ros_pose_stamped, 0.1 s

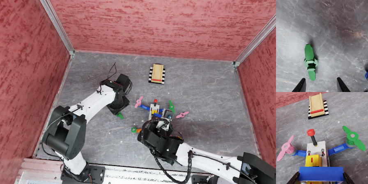R 266 -36 113, 87 -2 -49, -14 -97 -22, 56. L 320 169 58, 4 -4 -100, 70 -71 5, 44. Camera 25 54 827, 47 3 -88, 8 -100 1
right_pose: {position: {x: 0.2659, y: -0.0356, z: 0.1130}, orientation: {x: -0.854, y: 0.118, z: -0.504, w: 0.058}}
right_gripper: {position: 0.0556}
left_pose: {position: {x: 0.3196, y: 0.1690, z: 0.0582}, orientation: {x: 0.925, y: 0.379, z: 0.013, w: 0.024}}
left_gripper: {position: 0.0442}

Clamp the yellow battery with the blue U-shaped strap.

right_pose: {position: {x: 0.2740, y: -0.0284, z: 0.1301}, orientation: {x: -0.828, y: 0.136, z: -0.539, w: 0.073}}
right_gripper: {position: 0.0433}
left_pose: {position: {x: 0.3083, y: 0.1808, z: 0.0519}, orientation: {x: 0.920, y: 0.393, z: 0.000, w: -0.005}}
left_gripper: {position: 0.0429}
